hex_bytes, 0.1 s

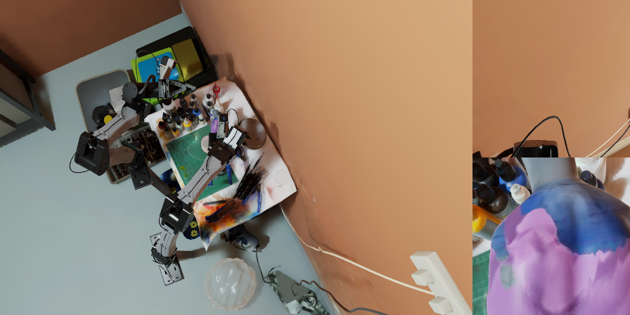R -70 1283 444, -24 75 61, 97 23 10, 54. L -167 1075 547, 97 -23 -7, -23 -88 -40, 92. Camera 1450, 0 96 27, 100 0 0

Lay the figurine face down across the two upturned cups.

7AB7AF82B83F775748DCB7FF8007FA800800800000
